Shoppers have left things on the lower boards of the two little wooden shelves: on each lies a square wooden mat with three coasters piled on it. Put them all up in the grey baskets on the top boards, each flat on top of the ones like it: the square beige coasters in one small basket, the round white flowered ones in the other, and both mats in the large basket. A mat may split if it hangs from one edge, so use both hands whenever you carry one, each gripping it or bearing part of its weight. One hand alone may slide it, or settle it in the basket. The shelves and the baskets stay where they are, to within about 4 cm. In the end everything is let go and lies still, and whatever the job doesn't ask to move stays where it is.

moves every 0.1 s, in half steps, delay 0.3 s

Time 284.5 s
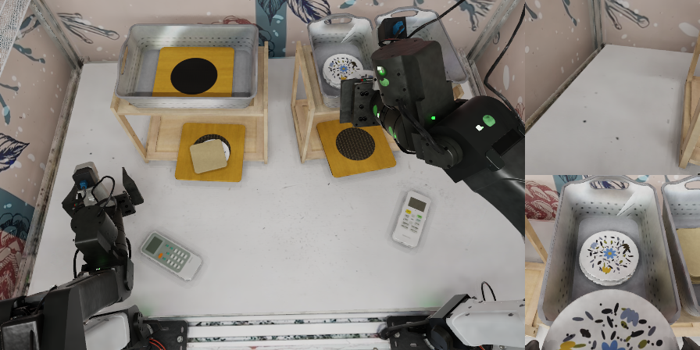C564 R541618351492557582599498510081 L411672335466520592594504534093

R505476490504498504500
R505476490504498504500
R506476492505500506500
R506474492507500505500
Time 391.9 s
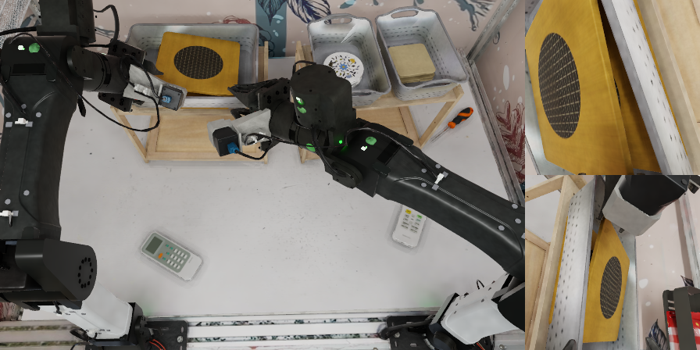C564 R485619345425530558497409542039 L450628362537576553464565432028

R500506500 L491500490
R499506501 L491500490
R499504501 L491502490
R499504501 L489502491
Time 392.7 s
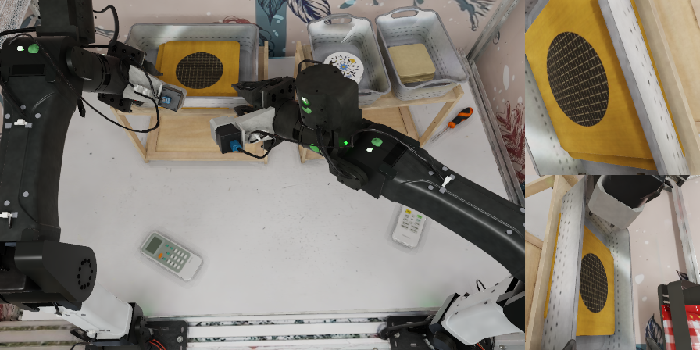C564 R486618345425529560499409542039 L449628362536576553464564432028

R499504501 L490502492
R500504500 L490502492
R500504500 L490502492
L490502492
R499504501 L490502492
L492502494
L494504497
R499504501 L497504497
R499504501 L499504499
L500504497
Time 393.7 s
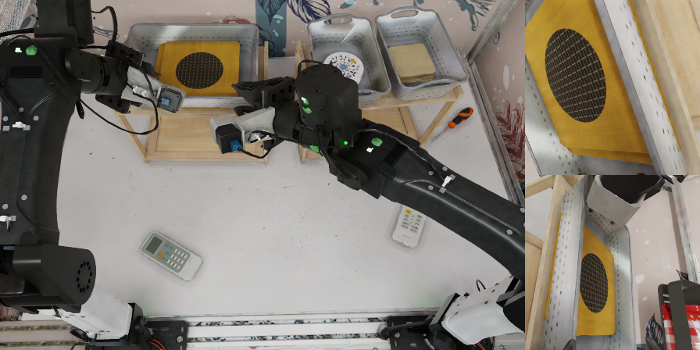C564 R486618345425529560500410543039 L449628361535577554464564432028

L500504497
R503500494499500499514 L502488490503502497500
R506498489499500499514 L501470483507502496500
R511494482500500500521 L502454469515504492511
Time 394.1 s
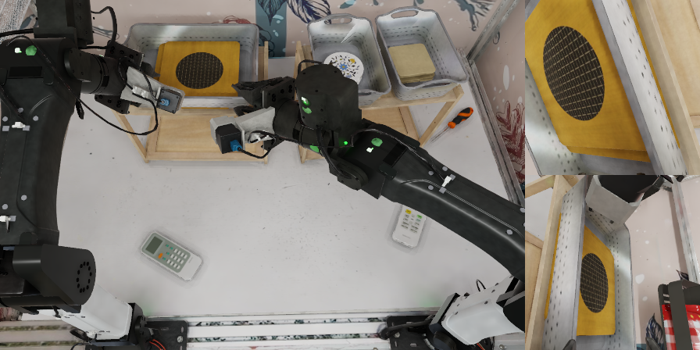C564 R486618345425529560500410543039 L448628361534577554463564432028

R514490477500500500514 L505448461519506488511
R514484474501500501521 L510458442525508483534
R513478475503498503514 L511466441529508482528
R511482479501500501508 L513472445531508480515
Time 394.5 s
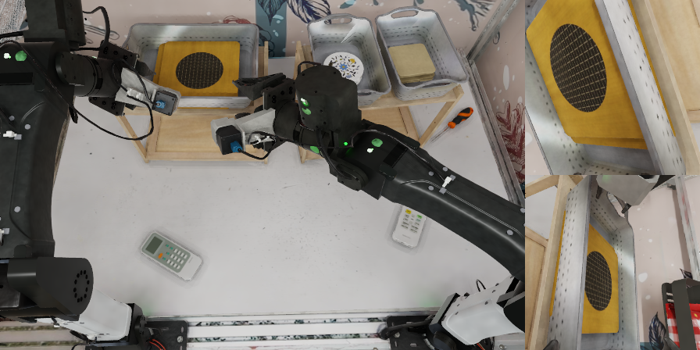C564 R487619344426530560498410544062 L447625358534575557464566434035

R509490483 L515470475526508484500
R508492485500500500514 L516472488523508487528
R506492486501498501514 L514480495520508487528
R508492488501498501507 L511488488515506487514
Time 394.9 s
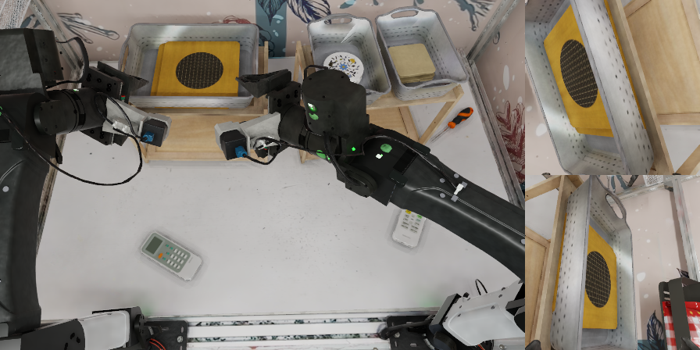C564 R488617342426530560499410543079 L446622346538567563468574441066

R508490488 L511482488516506488500
R506488486 L513478491516506488500
R505486488 L510484493513506488500
R505488488 L510486496511506488500
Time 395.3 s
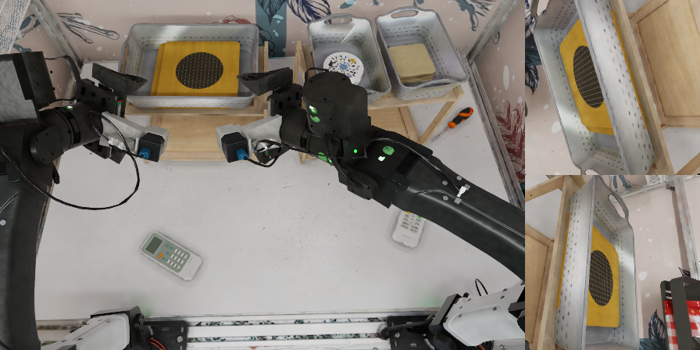C564 R489617341426530560498410544092 L447620341541559569470581449093

R505488488 L510486496509504489500
R505488488 L512488495509506489500
R505490488 L510488499508504490500
R503490489 L508490503505504490500
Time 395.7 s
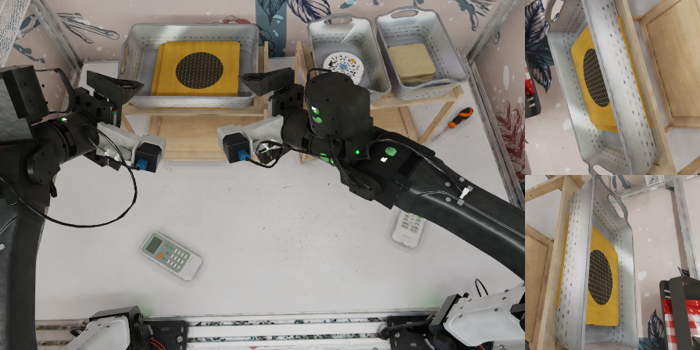C564 R490617341426530560499410544092 L447619338543554572471584454093

R503492489 L508490509503504492500
R502492490 L508494512502504493500
R502492490 L508496512502504493500
R502490490 L508494512502504493500
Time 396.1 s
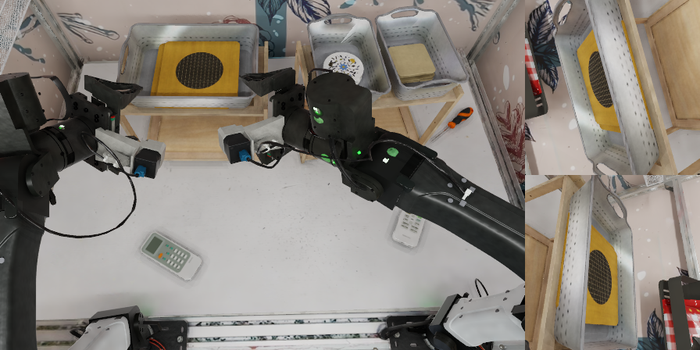C564 R490617340426530560499410543092 L447618337544552573472586457093

R502490490 L508496512502504493500
R502490490 L509496510502504493500
R502490490 L507496510502504493500
R502490490 L508496509502504493500
R503492492 L508494509502504493500
R502494496 L508496509502504493500
L508494509502504493500
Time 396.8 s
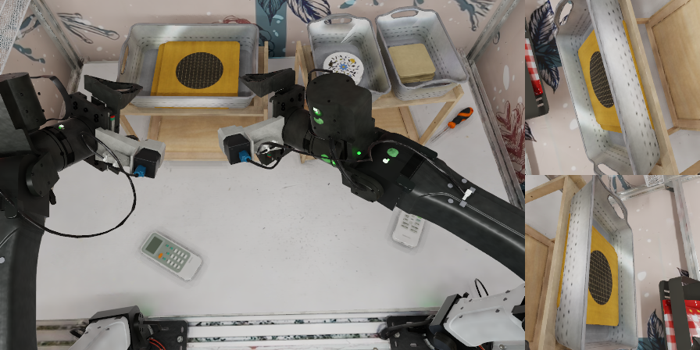C564 R490616340426530560499410543092 L447618337544551574472586457093

L508494509502504493500
L508494509502504493500
L508494509502502493500
L507494510502502493500
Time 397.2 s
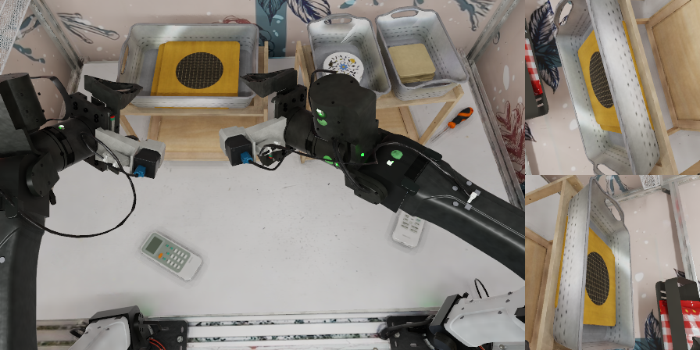C564 R490615339425529560499410543092 L447618337545551573472586457093

L507494510502502493500
L507494510502504493500
L508494509500504494500
L508494509500504494500
L508494509500504494500
L508494509500504494500
L508494509500504494500
L507496510500502494500
L505494509
L504492507
L504492504
L504492504
L501492504
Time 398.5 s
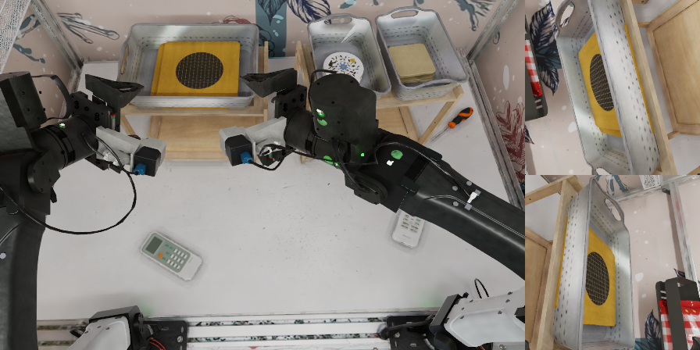C564 R490615339425529560499410543092 L447618337546551573474586456093

L501492504
L501492504
L503492503
L503492503
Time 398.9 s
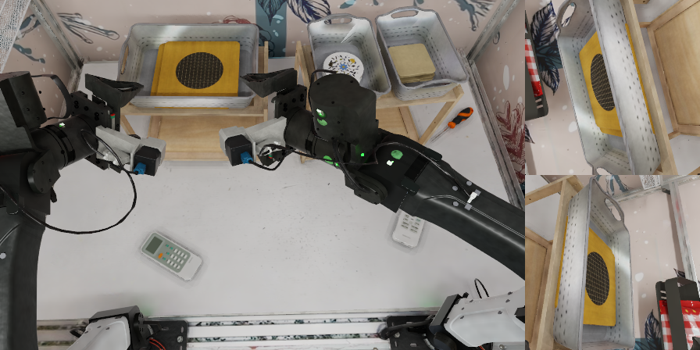C564 R490615339425529560499410543092 L448618337546551573474586457093

L503492503
L503492503
L503492503
L503494503
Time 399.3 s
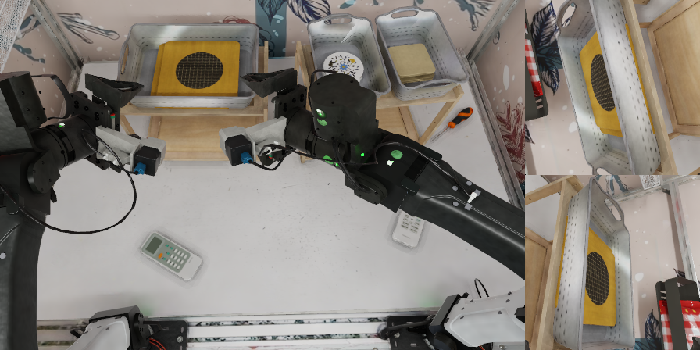C564 R490615339425529560499410543092 L448618337546551573474586457093

L501494504
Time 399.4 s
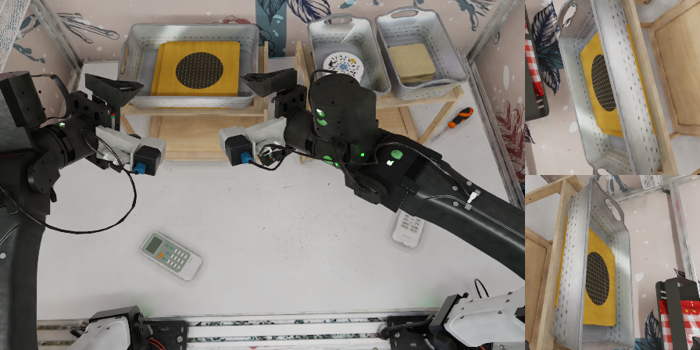C564 R490615339425529560499410543092 L448618338546550573474586457093

done
